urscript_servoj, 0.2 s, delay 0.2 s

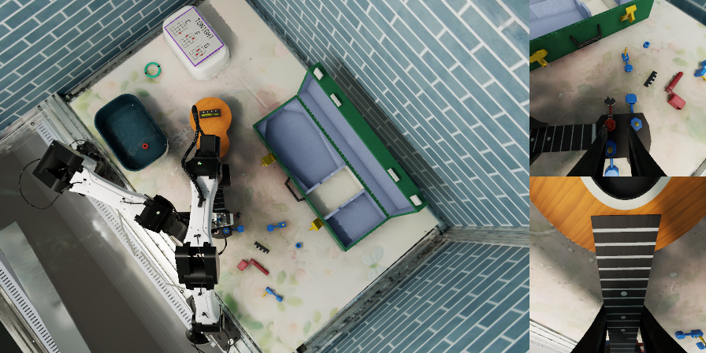R joints 50 129 107 -68 1 -7, 281 26 54, 0 0 -100, 84 -55 0, 36. L joints -69 101 64 -14 -21 -26, 215 -89 100, 55 -41 -73, -58 -81 2, 27. Camera 307 -181 1269, 8 10 -99, 77 -64 0
servoj([0.8697, 2.2434, 1.8721, -1.1908, 0.0106, -0.1291]) # right
rq_move(157) # right
servoj([-1.2050, 1.7704, 1.1195, -0.2498, -0.3726, -0.4608]) # left
rq_move(182) # left

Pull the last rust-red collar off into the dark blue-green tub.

rq_move(255) # right
servoj([-1.1977, 1.7776, 1.1157, -0.2363, -0.4165, -0.4610]) # left
rq_move(181) # left
